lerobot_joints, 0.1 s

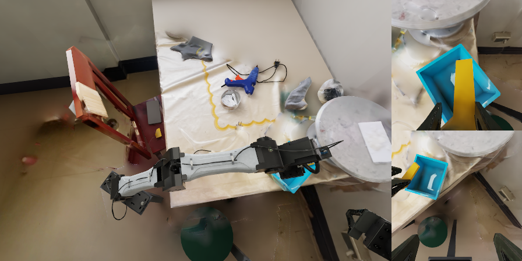R joints -12 76 98 -84 -6 -10, 271 -347 309, 47 1 -88, 1 -100 -1, 92. L joints -53 141 143 -50 -1 0, 386 -188 173, 42 -51 -75, -78 -62 -2, 40. Camera 94 32 801, 33 19 -92, 50 -86 0
{"right_j1.pos": -11.8, "right_j2.pos": 76.3, "right_j3.pos": 97.9, "right_j4.pos": -84.4, "right_j5.pos": -6.1, "right_j6.pos": -10.4, "right_grip.pos": 100, "left_j1.pos": -52.6, "left_j2.pos": 141.1, "left_j3.pos": 143.0, "left_j4.pos": -50.1, "left_j5.pos": -1.1, "left_j6.pos": 0.0, "left_grip.pos": 43}

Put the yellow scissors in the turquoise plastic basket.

{"right_j1.pos": -11.8, "right_j2.pos": 76.3, "right_j3.pos": 97.9, "right_j4.pos": -84.4, "right_j5.pos": -6.1, "right_j6.pos": -10.4, "right_grip.pos": 100, "left_j1.pos": -52.9, "left_j2.pos": 147.8, "left_j3.pos": 145.2, "left_j4.pos": -38.8, "left_j5.pos": -1.1, "left_j6.pos": -1.1, "left_grip.pos": 0}
